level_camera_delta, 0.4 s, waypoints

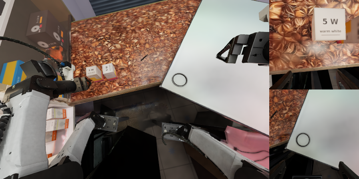R 301 253 178, 6 89 46, 99 0 -14, 93. L -318 437 167, 2 91 42, 98 -10 17, 77. Camera 567, -7 95 29, 100 7 0

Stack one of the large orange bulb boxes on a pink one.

R500500500 L405475377520494520499
